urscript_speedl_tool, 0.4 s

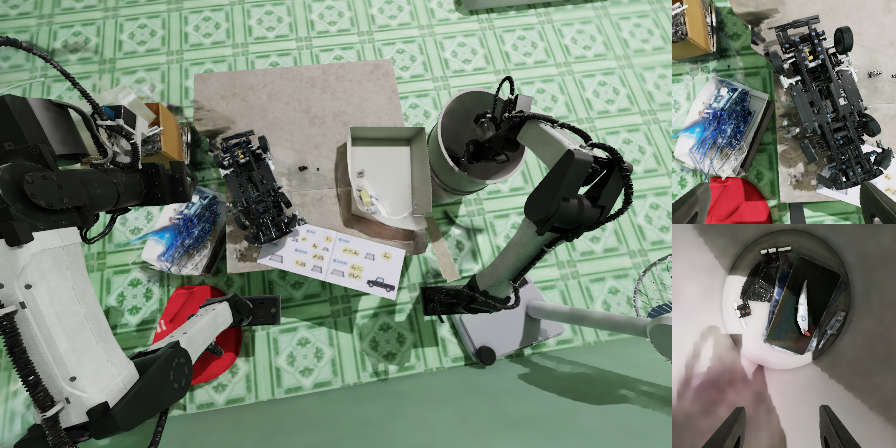R 457 742 380, -2 99 16, 100 1 8, 46. L -312 432 172, -1 89 45, 100 -1 6, 94. Camera 962, 1 98 20, 100 -1 0

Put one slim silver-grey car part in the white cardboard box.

speedl(in_tool([0.009, 0.026, 0.136, -0.02, 0.01, 0.00]), a=5) # right
rq_move(131) # right
speedl(in_tool([0.000, 0.000, 0.000, 0.00, 0.00, 0.00]), a=5) # left
rq_move(0) # left
